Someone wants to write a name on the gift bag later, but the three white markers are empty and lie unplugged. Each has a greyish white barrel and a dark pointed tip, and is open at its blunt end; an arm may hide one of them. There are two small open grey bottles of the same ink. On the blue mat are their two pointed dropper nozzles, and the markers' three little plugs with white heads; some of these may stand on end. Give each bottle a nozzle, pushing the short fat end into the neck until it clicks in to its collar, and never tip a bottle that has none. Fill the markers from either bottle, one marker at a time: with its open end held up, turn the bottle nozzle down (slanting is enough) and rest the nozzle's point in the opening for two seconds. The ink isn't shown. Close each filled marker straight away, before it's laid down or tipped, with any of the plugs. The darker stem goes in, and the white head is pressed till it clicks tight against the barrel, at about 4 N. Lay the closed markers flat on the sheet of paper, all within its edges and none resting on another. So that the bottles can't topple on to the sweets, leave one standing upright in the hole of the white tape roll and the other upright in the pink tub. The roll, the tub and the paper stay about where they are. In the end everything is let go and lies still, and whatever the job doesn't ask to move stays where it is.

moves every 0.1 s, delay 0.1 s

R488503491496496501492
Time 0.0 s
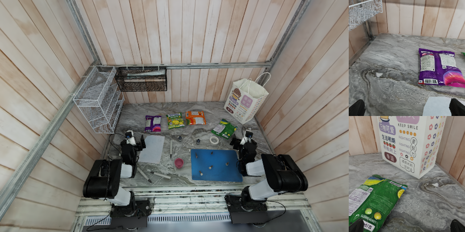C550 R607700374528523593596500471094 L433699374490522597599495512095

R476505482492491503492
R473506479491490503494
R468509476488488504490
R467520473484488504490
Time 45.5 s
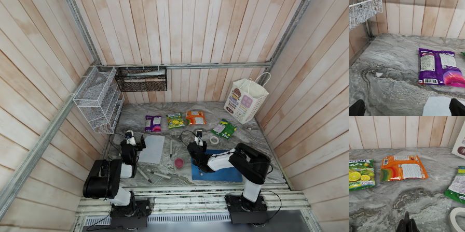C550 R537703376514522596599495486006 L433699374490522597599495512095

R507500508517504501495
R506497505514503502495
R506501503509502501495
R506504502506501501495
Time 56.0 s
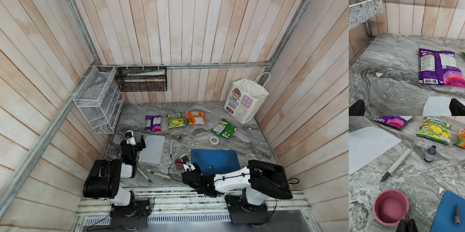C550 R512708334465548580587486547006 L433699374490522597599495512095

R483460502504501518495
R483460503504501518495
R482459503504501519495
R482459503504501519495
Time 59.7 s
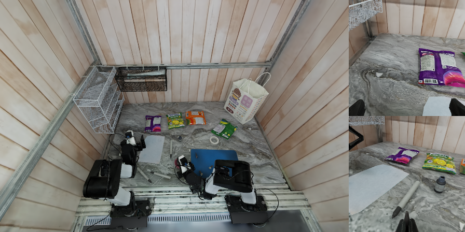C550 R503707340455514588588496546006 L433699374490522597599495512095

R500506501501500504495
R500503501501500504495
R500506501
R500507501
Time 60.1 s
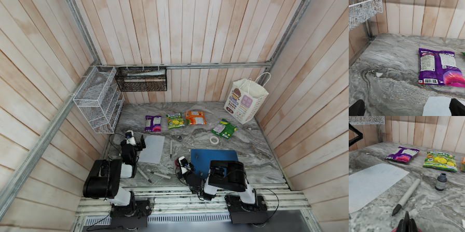C550 R503708340454513588589497546006 L433699374490522597599495512095

R500509501
R500509501
R499505501
R499502501
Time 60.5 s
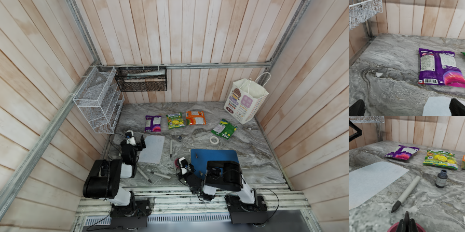C550 R503711340454513588589498546006 L433699374490522597599495512095

R499502501
R499502501
R499503501
R499503501
R499502501
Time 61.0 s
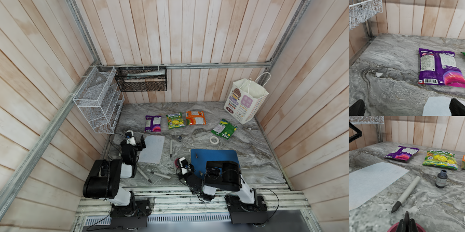C550 R503711340454512588589499546006 L433699374490522597599495512095

R499502501
R498502501
R498502501
R499502500
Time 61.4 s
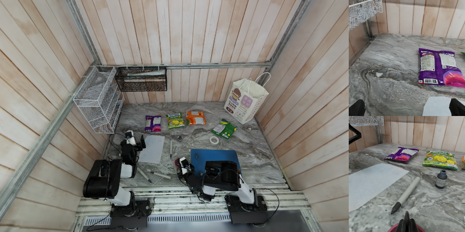C550 R503711341455511588589499546006 L433699374490522597599495512095

R499502499
R499502499
R499502499
R499502499
R500502499
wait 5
R500502500500500499525
R500502500500500499525
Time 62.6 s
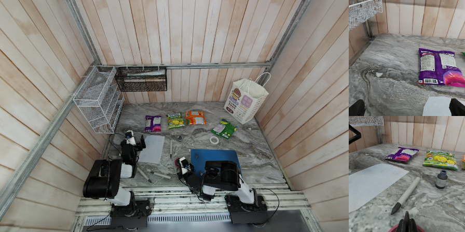C550 R503711341455511588589499546011 L433699374490522597599495512095

R500501500500500499519
hold
R500497500
R500496500
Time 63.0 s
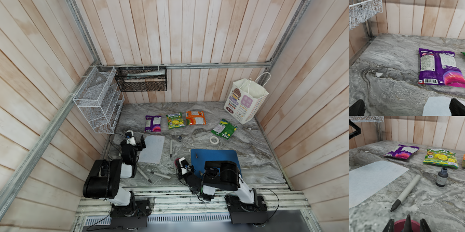C550 R503712341454513588589498546029 L433699374490522597599495512095

R504487494
R508478487500500501500
R512475485496500496500
R512474484493499492500
R515487491489500488500
R520504496486500483500
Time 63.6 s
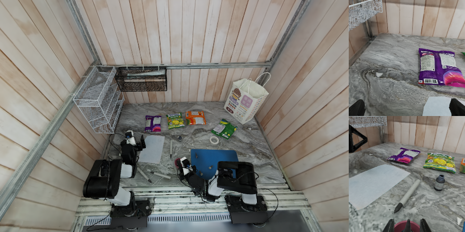C550 R505700337453516587588498548029 L433699374490522597599495512095

R523520499483500479500
R524525501481499478500
R524522504479500480500
R521518504478501483500
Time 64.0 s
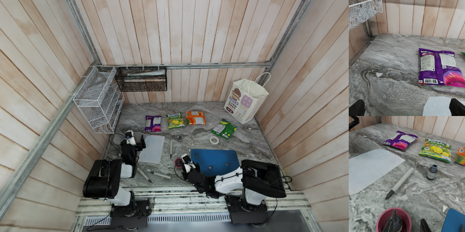C550 R511704338458538583586489549029 L433699374490522597599495512095

R520515503477502485500
R521516501476502486500
R522515500474503486500
R522513500474504487500
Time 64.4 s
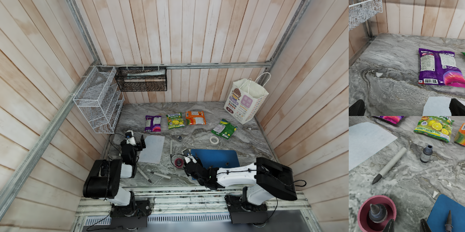C550 R515707341466557575586488549029 L433699374490522597599495512095

R521510499473505489500
R522510498473506490500
R522511498472507490500
R522513497471507490500
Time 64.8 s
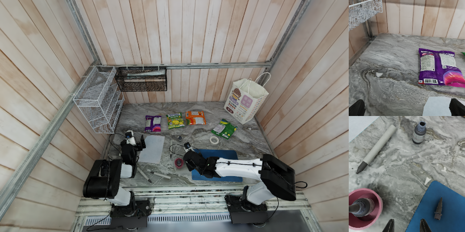C550 R521709345477578558589491546029 L433699374490522597599495512095

R521513495471508490500
R521512494471509491500
R520509494472510492500
R520508494472511493500
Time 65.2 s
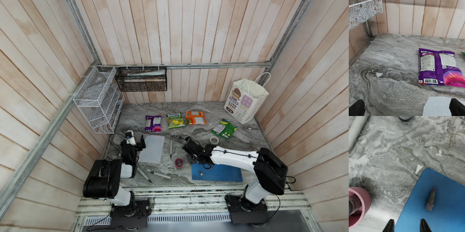C550 R525712348488592538592496539029 L433699374490522597599495512095

R519507495472511493500
R517506496472512494500
R515505499472513494500
R514504500472513494500
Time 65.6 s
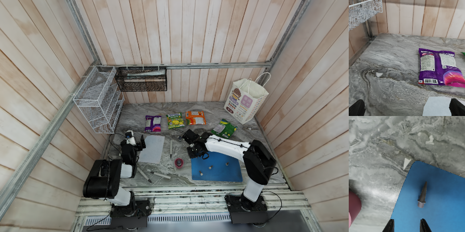C550 R528714352496599516596500527029 L433699374490522597599495512095

R513504500473513494500
R514504498474513495500
R513503493478510495500
R512504488483507496500
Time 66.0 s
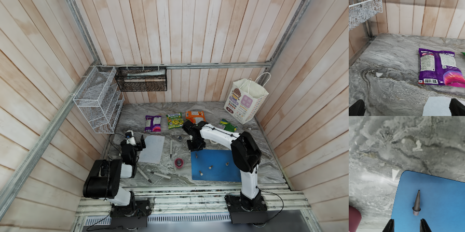C550 R530716358499600496599502514029 L433699374490522597599495512095

R510505486487504496500
R507506487490503497500
R506507491491503497500
R506506493492504497500
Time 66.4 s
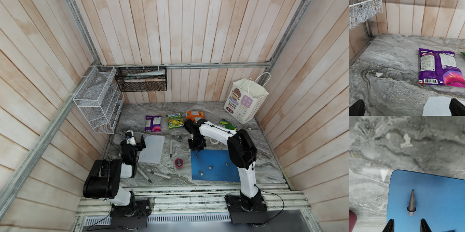C550 R531719356500599488599501512029 L433699374490522597599495512095

R506506494493504497500
R506503494494503497500
R505500493495502497500
R504498493496502498500
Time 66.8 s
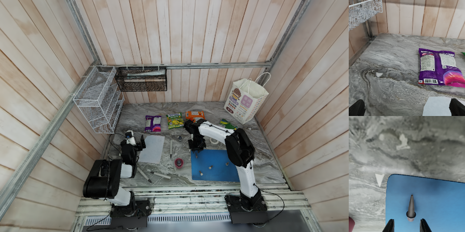C550 R532721357500599485600501510029 L433699374490522597599495512095

R505498493496502498500
R505498493496501498500
R505498493496501497500
R504498494496501498500
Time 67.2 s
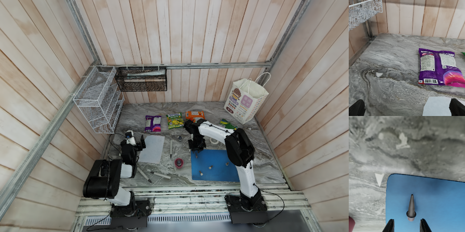C550 R532720356501599484600501509029 L433699374490522597599495512095

R503499496497501498500
R502500497
R502501498
hold
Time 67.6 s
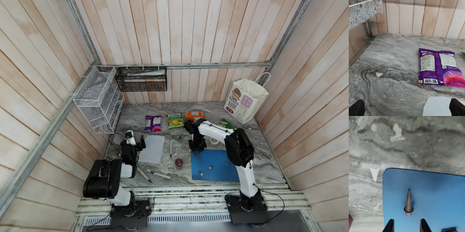C550 R533720355502598481600499508029 L433699374490522597599495512095

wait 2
R500507500
R501512500
R501516500
R502516499
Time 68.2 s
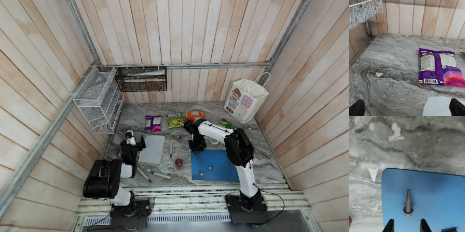C550 R533721355502598481600499508029 L433699374490522597599495512095

R501515499
R501513500
R500514500
R501512499
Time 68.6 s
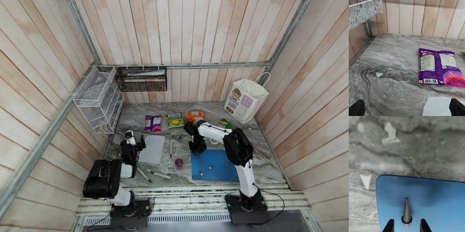C550 R534724355503598481600499508029 L433699374490522597599495512095

R501513499
R500513499
R500511499
R500509499
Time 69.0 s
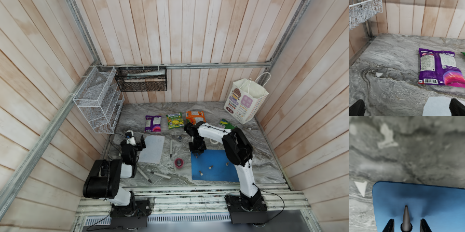C550 R534726354502598481600499508029 L433699374490522597599495512095

R500507499
R500506499
R501505499
R501505498
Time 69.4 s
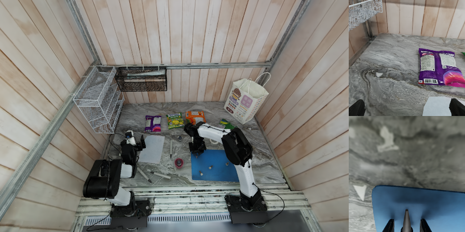C550 R533727355502598481600499508029 L433699374490522597599495512095

R501504499
R500503499
R500503499
R501502499
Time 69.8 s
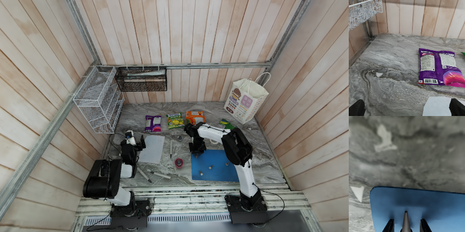C550 R534728354502598481600499508029 L433699374490522597599495512095

R501502500
R501501500501499500471
R501502500501499500471
R501502500501499500488
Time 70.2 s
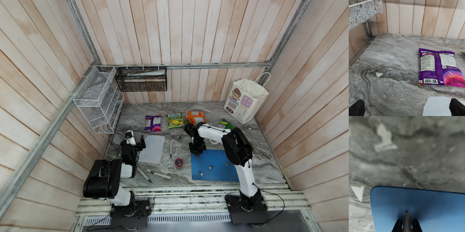C550 R534728354502598480600500507006 L433699374490522597599495512095

R501502501501499500495
R501502500501499500495
R501501500501499500495
R501501500
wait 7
R501490499 L510502497494504504500
R500479498500498501495 L519504493489508508500
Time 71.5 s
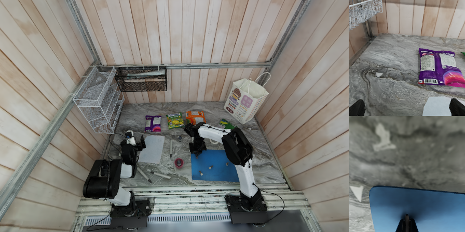C550 R534728354501598481600500507006 L434699374490523597599495511095

R497473499501494507495 L527505491485512512500
R495467501502489512495 L529507491482514515500
R492463505504485518495 L529515491479514517500
R492463507505483520495 L529519490477515518500
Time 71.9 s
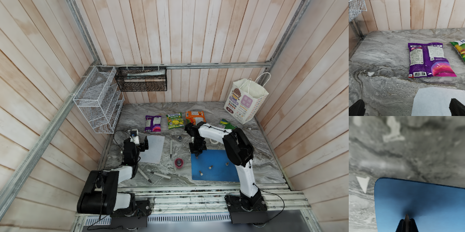C550 R533724354496598480599506514006 L443697372499532595600506499095

R491468509506482521495 L527521487477515518500
R489473511507481522495 L524520485478516518500
R487475513508480523495 L522518483479516518500
R486475516510480523495 L521516482480517518500
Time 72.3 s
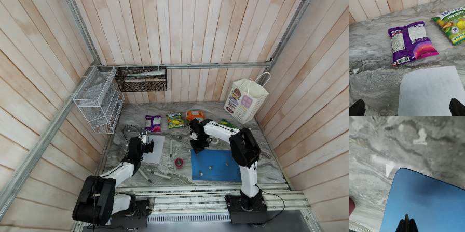C550 R532720356482596480593523528006 L452702370507551586596520480095

R484474518512480524495 L521514480481518518500
R483474519513480524495 L519512478482518518500
R483474519515479524495 L519511475483519517500
R483473520516479524495 L518509474484519517500
